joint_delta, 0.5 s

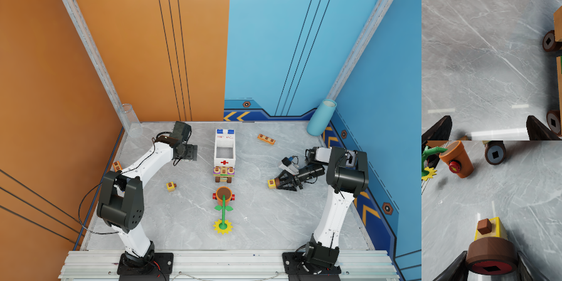R joints -15 128 78 -73 -53 -104, 318 -254 31, -9 86 -51, 93 -11 -35, 51. L joints -20 99 78 -39 -7 -14, 413 184 136, 51 -4 -86, -7 -100 1, 84. Camera -135 58 871, 65 1 -76, 0 -100 -1

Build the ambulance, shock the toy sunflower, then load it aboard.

R493508503490494490516 L500500500500500500499
